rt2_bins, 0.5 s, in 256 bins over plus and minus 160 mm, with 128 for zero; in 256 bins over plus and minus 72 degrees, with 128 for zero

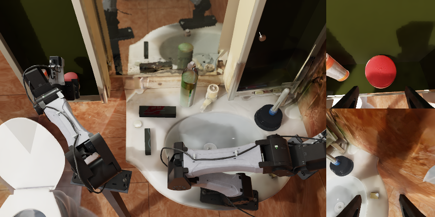R 97 -406 251, 49 -56 -67, -75 -67 0, 58. L 261 391 202, 77 11 -63, 16 -99 2, 70. Camera -271 -38 1051, 49 8 -87, 15 -99 0

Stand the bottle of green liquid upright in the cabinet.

0 128 128 128 128 128 128 94 94 64 144 124 123 121 60
